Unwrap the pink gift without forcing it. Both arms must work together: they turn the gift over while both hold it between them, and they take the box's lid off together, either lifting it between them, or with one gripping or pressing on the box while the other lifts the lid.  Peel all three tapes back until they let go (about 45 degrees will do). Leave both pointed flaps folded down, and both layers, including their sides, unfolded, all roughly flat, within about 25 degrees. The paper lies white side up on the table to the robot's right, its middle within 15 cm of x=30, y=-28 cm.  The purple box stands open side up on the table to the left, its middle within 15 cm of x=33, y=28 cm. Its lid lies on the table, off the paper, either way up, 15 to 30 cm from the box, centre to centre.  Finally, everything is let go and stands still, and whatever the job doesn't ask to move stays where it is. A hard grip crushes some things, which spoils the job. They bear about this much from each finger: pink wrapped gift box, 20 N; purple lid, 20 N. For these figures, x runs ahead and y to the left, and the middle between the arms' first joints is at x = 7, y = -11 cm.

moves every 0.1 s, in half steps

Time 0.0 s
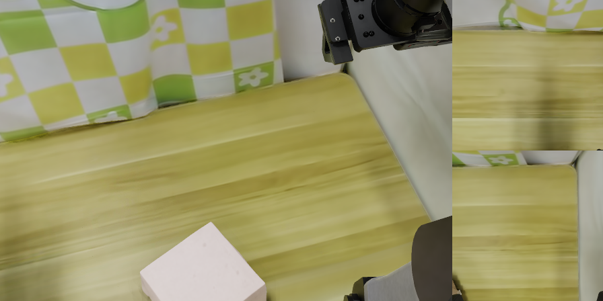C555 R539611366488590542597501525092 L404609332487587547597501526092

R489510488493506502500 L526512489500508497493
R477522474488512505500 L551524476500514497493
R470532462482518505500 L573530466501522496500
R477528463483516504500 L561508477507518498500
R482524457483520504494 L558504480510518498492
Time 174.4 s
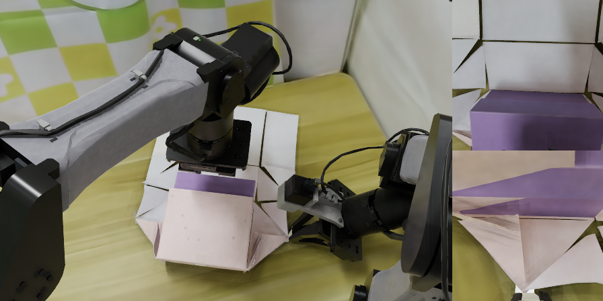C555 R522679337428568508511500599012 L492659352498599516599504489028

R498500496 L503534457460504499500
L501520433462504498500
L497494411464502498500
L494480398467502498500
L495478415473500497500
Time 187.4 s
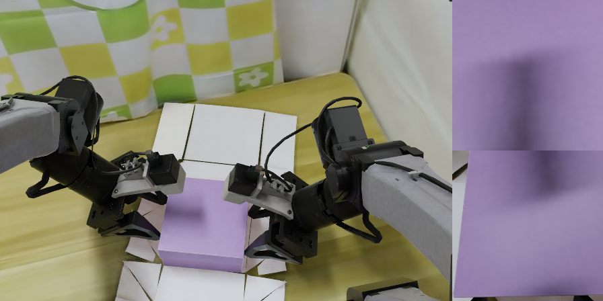C555 R506670333432573504513506599060 L474672339566574490490495401057

R489490525512500505500 L523486507507504490500
R489490525512500505500 L523486507507504490500
R489488525512500505500 L523484507507504490500
R489488525513500506500 L523484507507504490500
R489488525513498506500 L523486507507504490500
R489488525513498506500 L523486507507504490500
R489488525513498506500 L523486507507504490500
R490486523513498506500 L520482507507504490500
R493482523513498506500 L520478507507504490500
R493474523513498506500 L520470507507504490500
R493464523513498506500 L519462509507504490500
R493446523513498506500 L520442510508504488500
R491428525513498506500 L520424510508504488500
R491412522512498508500 L519408506505504488500
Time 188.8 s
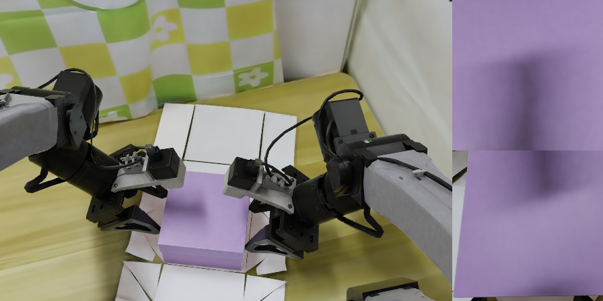C555 R506667335433574506514504599060 L474668341566575492490498401057

R491406516509498508500 L518402500502504489500
R489428509506498508500 L518424492499504489500
R489448506505498510500 L518446489497504489500
R489466503502498510500 L518464486495504488500
R489470506505498510500 L518468489495504488500
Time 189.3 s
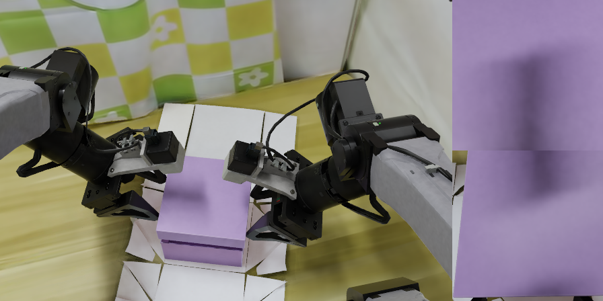C555 R506660335434574507514503599060 L474661342566575493490500401057

R489468509505498510500 L518468492497504489500
R488468511506498511500 L517470493497504489500
R488470511506498511500 L517472493498502487500
R488476511506498511500 L517478493499502489500
R489478509506498511500 L517482493499502489500
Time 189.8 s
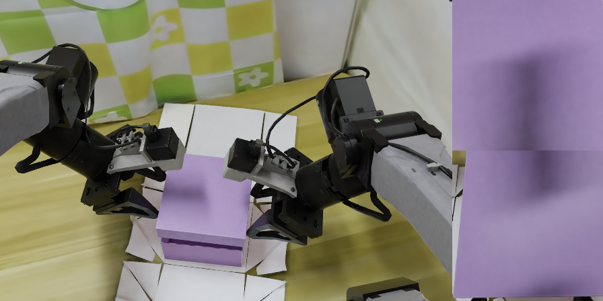C555 R506659335434575506514504599060 L475659342566575493490499401057

R489478509506498511500 L517482493499502489500
R489480509506498511500 L517482493499502489500
R489480509508496509500 L514484494498502490500
R488480511508496509500 L514484494498502490500
R488480511508496509500 L515484495498502490500
R488480511508496509500 L515484495499502489500
